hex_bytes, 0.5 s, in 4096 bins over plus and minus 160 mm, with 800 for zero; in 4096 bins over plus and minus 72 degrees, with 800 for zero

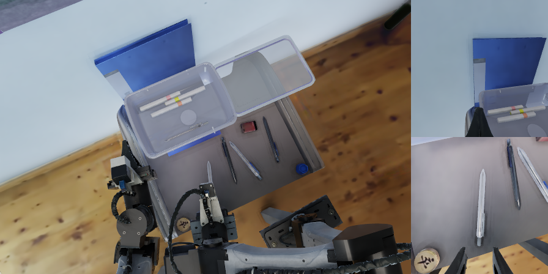R 17 791 -44, -2 87 50, 99 -6 15, 30. L -181 688 101, -26 1 97, 97 0 26, 0. Camera 864, 0 98 17, 100 0 0

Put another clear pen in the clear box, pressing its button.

80C7FD7F48057FC7FBA9B800800800800800800FFF
